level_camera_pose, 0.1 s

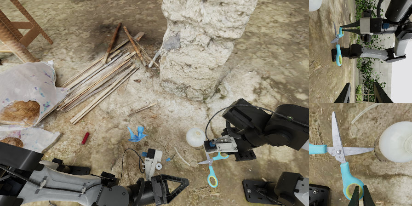R 230 524 123, -21 98 -3, -12 0 99, 8. L 66 463 19, 98 1 22, 2 -100 -2, 36. Camera 622, -3 84 54, 100 4 0
R558631281479598497488500599008 L516616255598501522502400498036

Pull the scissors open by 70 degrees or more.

R561641277480598496488501599000 L516616254598502521502400499037
